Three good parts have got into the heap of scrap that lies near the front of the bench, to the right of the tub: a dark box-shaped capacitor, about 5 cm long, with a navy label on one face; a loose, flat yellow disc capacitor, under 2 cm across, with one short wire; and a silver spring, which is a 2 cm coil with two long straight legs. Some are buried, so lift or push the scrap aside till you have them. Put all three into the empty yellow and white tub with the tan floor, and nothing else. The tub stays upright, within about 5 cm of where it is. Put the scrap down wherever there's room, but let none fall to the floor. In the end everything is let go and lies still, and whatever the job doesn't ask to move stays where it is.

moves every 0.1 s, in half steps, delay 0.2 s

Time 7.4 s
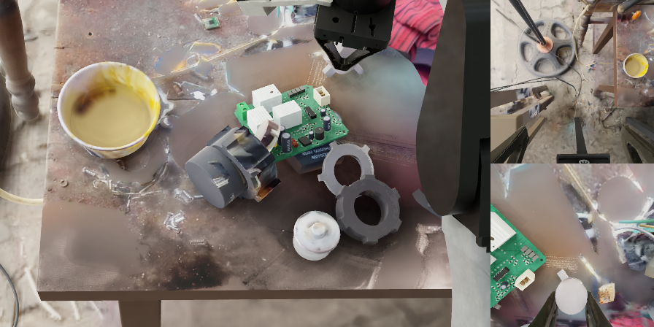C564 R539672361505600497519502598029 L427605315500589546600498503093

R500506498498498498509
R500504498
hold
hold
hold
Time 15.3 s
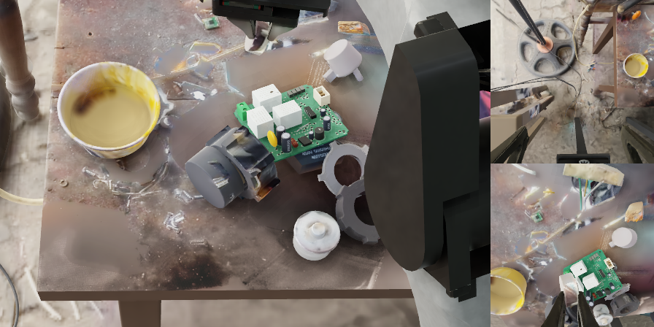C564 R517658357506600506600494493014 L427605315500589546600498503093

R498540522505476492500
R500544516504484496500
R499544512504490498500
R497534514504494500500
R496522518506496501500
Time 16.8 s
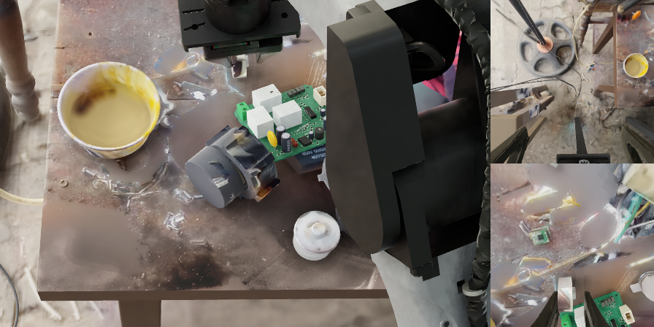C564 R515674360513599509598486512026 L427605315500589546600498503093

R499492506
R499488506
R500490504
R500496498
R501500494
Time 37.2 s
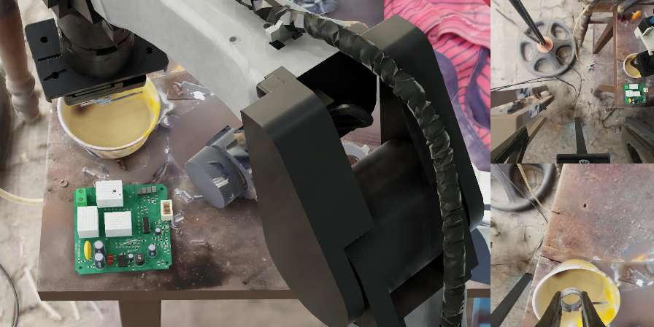C564 R482670347493599516593501537021 L427605315500589546600498503093

R499534494
R499528494
R501524494
R501522492
R505522492496498496514
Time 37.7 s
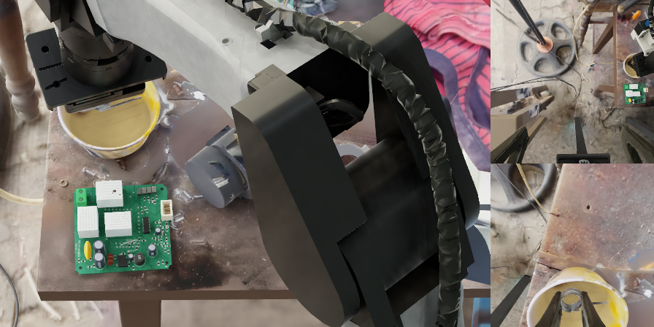C564 R481673348492598517593501537021 L427605315500589546600498503093

R509522495496498496508
R509520495
R507516495
R503514494
R503512494
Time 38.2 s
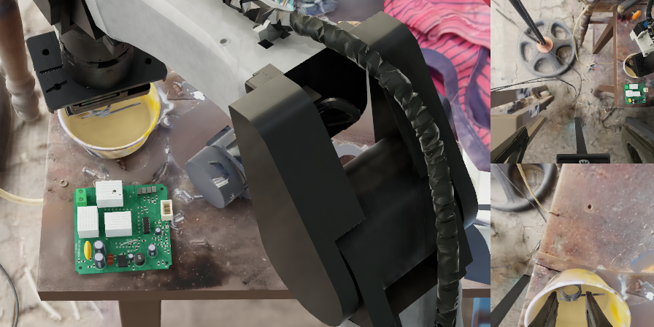C564 R482674348493598516592501538029 L427605315500589546600498503093

R503512494
R503512494
R502512496
R504510496
R502506498
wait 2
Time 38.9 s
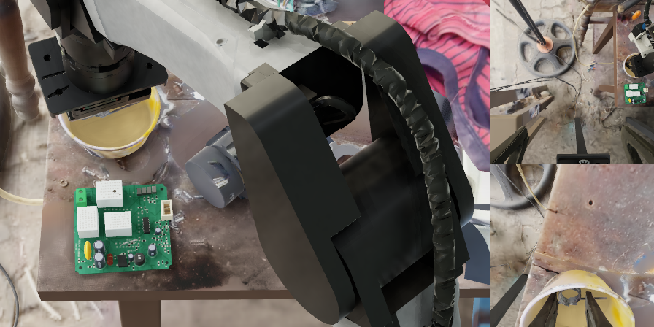C564 R482676347494599515592500538029 L427605315500589546600498503093

hold
R502478502
R500456502
R506416499500500498500
R511380495498502496500
R536384485497524494500
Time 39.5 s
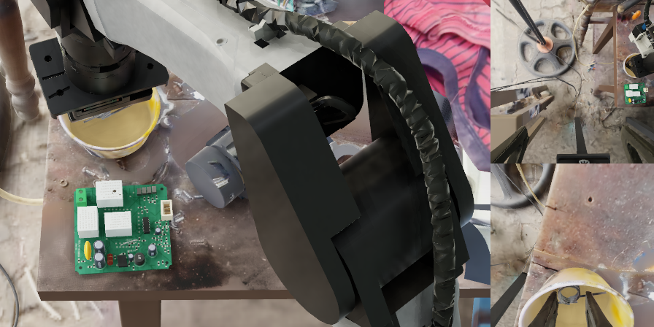C564 R482675347494599514592500538029 L427605315500589546600498503093

R561402472493546493500
R584440458488570495500
R596452461490588499500
R600458465494600501500
R593460473498604504500
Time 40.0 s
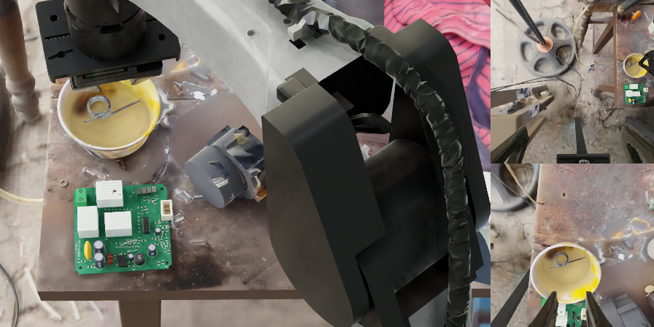C564 R488662345500599511598498521029 L427605315500589546600498503093

R587462474502606504507
R583464474502606504507
R583464476502606504500
R582466478502606504500
R582468478500606504500
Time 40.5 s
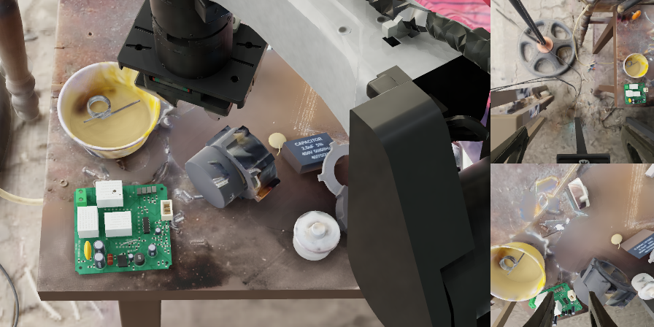C564 R506661339505600504592497461035 L427605315500589546600498503093

R581470474500606504500
R572486479502598504500
R566500482504590504500
R543512492506566505500
R524516500508544505500
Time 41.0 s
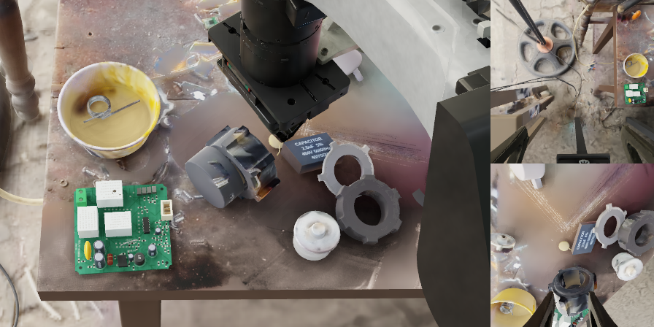C564 R522661336507600499553495415035 L427605315500589546600498503093

R506502505510524505500
R499488506510514505500
R499480506508510505500
R500478502506508503500
R502476498506506503500
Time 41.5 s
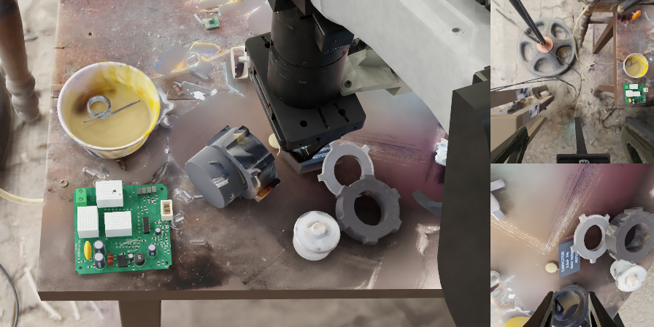C564 R526666335507600498534496406035 L427605315500589546600498503093

R502476498504506502500
R502478498504504502500
R502484496
R504492496
R503498494
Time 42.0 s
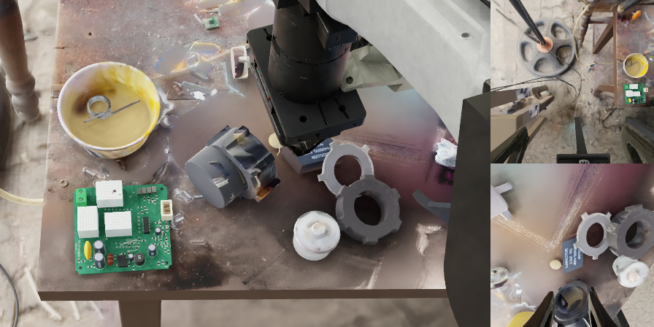C564 R526664336505600501532499405035 L427605315500589546600498503093

R502500496
hold
hold
hold
hold
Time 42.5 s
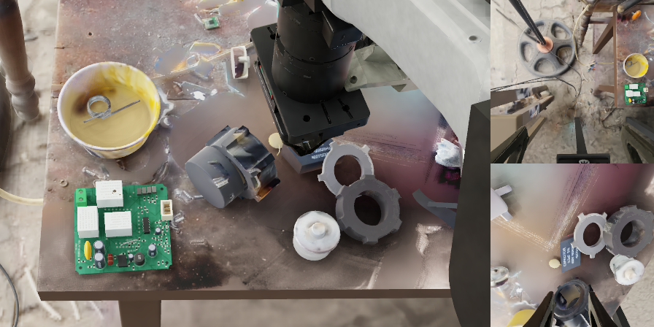C564 R527663335505600500531499405035 L427605315500589546600498503093

hold
R502514502
R506528505
R508546505
R506560505
R501558506
R499554508
R497550510
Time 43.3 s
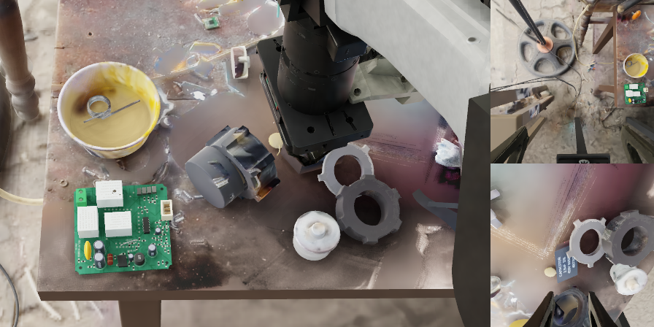C564 R528668335505600500530498405035 L427605315500589546600498503093

R499548508
R500542504
R500534502
R500528502
R500526500
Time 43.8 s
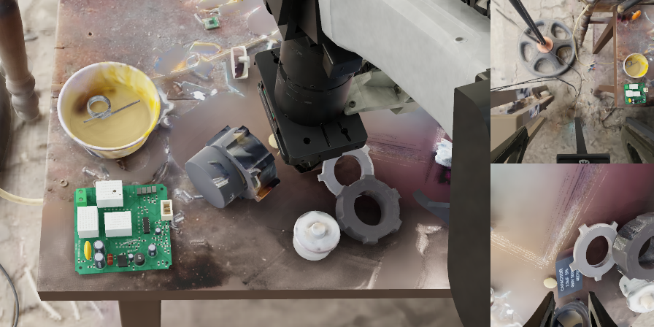C564 R528672336505600502530500405035 L427605315500589546600498503093

R500526498
R500526498
R500522498496498498493
R500514498498498500493
R500504500500500500486
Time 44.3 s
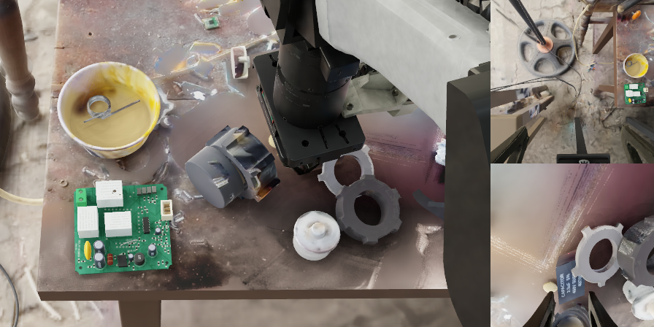C564 R528674336505600501531499405034 L427605315500589546600498503093

R500500500502500500486
R500498500500500500486
R500498500500500500486
R500498500500500500493
R500498500500500500493
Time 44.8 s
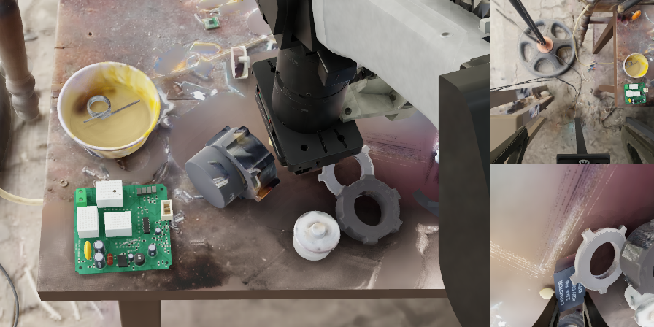C564 R528676336505600500531499405024 L427605315500589546600498503093

R500498500500500500493
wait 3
R501490508
R502482516
R502474522
R503470528
R502456518
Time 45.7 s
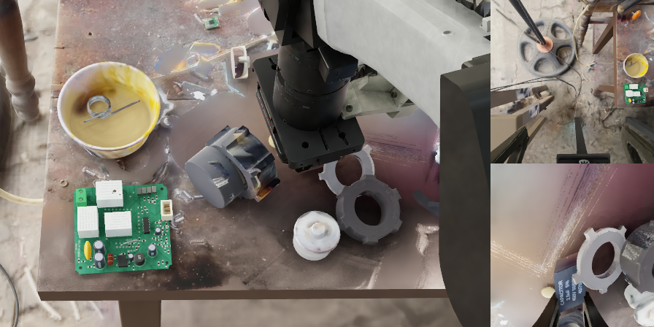C564 R528675337505600501531499405024 L427605315500589546600498503093

R501442508
R471440511496492500490
R442442521496484500490
R405464525496476500490
R376488518492468499490
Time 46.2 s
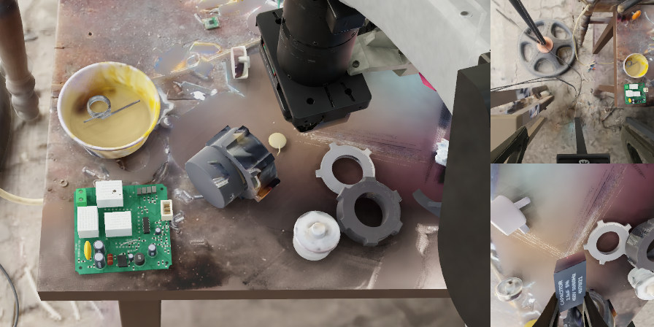C564 R527665343504600503531502405024 L427605315500589546600498503093

R362502493490468499490
R361504479490472499490
R371500462492478497490
R376496456494484497490
R404508457494492497490
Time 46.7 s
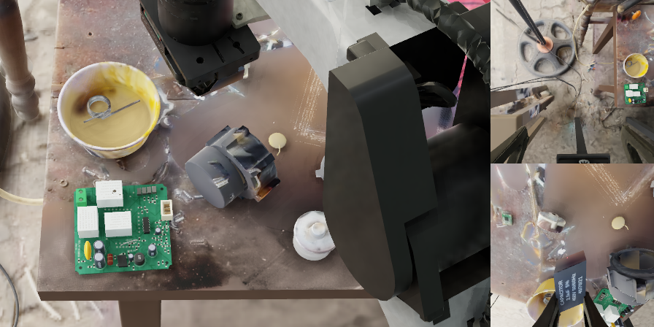C564 R501663347502600503550502414024 L427605315500589546600498503093

R427518463494496497490
R464538474494502497490
R483550488
R494550497
R494546501
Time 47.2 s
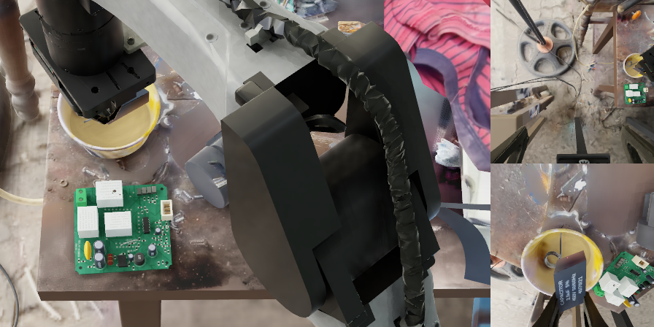C564 R484666340503600501558499419024 L427605315500589546600498503093

R491536505
R491532505
R494526501
R496520500
R496514500
